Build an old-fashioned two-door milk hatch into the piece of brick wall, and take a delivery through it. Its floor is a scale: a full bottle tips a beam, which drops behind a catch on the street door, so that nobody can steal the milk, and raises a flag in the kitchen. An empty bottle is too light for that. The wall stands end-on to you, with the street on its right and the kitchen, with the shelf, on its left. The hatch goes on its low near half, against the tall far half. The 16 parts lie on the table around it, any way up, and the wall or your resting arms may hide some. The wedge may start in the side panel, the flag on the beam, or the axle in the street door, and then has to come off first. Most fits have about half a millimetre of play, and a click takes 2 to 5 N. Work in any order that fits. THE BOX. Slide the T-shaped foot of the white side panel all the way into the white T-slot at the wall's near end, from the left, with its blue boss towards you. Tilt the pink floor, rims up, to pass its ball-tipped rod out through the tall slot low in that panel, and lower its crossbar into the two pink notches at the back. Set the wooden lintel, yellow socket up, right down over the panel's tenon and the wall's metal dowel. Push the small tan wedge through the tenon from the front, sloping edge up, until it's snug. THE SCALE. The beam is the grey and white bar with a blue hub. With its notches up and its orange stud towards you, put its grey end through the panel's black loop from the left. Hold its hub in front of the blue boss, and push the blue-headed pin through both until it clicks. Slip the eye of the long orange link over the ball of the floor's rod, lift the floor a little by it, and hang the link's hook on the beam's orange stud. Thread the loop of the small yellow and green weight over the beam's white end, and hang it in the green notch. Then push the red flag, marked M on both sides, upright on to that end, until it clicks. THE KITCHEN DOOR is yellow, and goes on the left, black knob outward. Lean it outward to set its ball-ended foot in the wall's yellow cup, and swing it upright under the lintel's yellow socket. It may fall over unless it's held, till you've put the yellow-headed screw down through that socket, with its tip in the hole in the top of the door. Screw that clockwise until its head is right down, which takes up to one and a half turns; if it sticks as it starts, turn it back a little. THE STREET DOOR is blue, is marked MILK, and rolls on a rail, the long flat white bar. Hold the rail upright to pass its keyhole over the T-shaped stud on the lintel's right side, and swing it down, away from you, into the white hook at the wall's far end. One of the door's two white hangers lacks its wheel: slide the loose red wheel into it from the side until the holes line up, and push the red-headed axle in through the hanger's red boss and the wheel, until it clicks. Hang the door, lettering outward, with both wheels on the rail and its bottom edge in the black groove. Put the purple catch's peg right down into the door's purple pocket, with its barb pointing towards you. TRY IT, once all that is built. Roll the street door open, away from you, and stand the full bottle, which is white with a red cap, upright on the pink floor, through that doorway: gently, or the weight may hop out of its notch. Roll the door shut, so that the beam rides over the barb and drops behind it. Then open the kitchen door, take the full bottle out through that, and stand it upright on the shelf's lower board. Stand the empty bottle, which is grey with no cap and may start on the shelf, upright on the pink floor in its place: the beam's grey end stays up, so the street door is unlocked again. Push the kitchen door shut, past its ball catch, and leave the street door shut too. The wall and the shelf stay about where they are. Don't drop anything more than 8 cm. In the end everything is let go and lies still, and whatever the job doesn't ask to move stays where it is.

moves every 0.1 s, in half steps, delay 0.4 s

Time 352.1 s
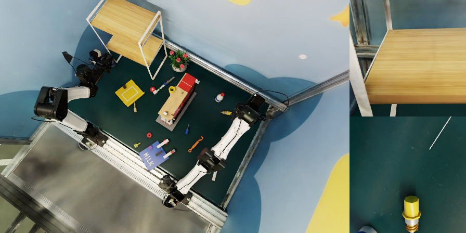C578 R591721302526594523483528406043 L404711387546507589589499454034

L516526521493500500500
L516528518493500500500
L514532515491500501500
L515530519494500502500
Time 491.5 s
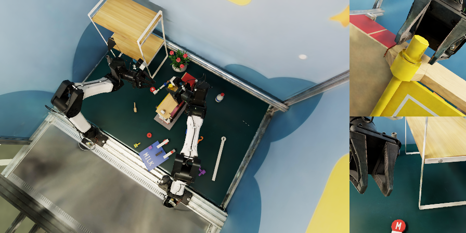C578 R493695331425528560562501578041 L473701337594503467473452417030

R496500500502500499495
R497500499502500499495
R498500501500500500495
R500500500500500500495
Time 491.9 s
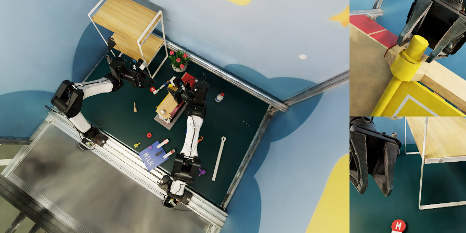C578 R493695331425528560562501578034 L473701337594503467473452417030

R500500500500500500495
R500500500500500500495
R500500500500500500495
R500502500500500500495
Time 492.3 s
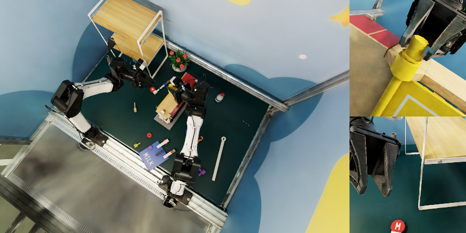C578 R493695331425528560562500578027 L473701337594503467473452417030

R500502500500500500495
R500502500500500500495
R500502500500500500508
hold
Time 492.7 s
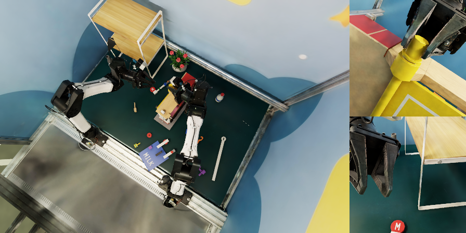C578 R493695331425528560562500578022 L473701337594503467473452417030

hold
hold
hold
R504498507500510500500
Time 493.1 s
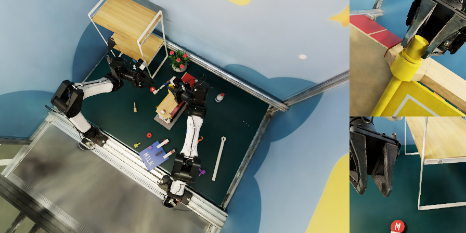C578 R493695331425528560562500578021 L473701337594503467473452417030

R510492512502520499500
R513492513502528499500
R514490515500536500500
R517490515499544498500
R520490516500550500500
R521490518500554500500
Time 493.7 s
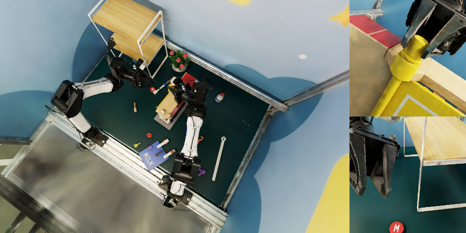C578 R493695331426526561564500577022 L473701337594503467473452417030

R524492516498556501500
R523492514498558501500
R525494513498558501500
R525494510498560501500
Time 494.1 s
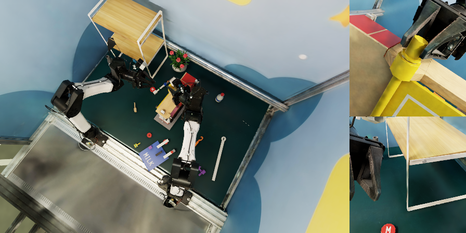C578 R493695332436526572575499567022 L473701337594503467473452417030

R527494509498560504500
R528496506498560504500
R529496505498560504500
R528496503498558504500
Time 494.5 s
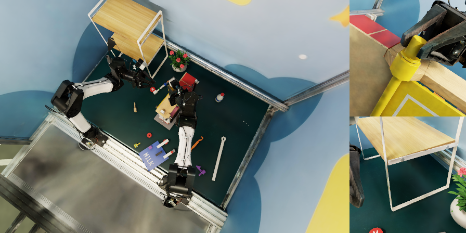C578 R494695332453527584587499549022 L473701337594503467473452417030

R529498501499558503500
R528498499499558503500
R529500498499560503500
R530500495500558504500
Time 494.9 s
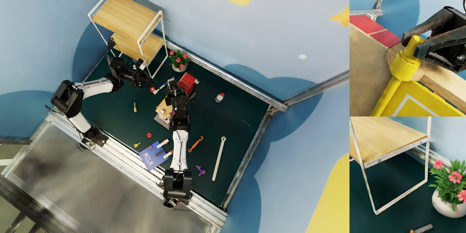C578 R494695333471527592595500530022 L473701337594503467473452417030

R529500493499558506500
R528502492499558506500
R528502492498558504500
R528502492498558504500
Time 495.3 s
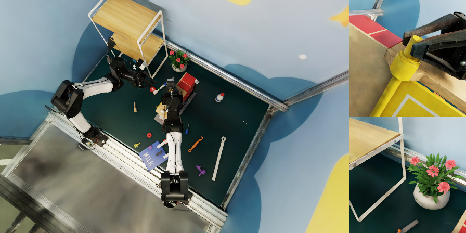C578 R495695333496528596600499505022 L473701337594503467473452417030

R528504492497558502500
R527504490497556502500
R526506488496556500500
R523506488496554500500
